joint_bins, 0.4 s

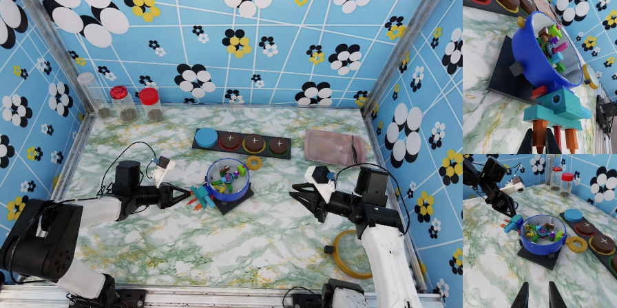R joints -10 57 41 -34 -65 -48, 250 -198 213, 44 83 -33, 88 -47 0, 19. L joints -9 91 32 17 57 -11, 298 113 88, 25 -89 -37, -55 -45 71, 12. Camera -93 -31 884, 56 1 -83, 2 -100 1

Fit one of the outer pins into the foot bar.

128 128 128 128 128 128 50 115 108 120 126 91 165 0
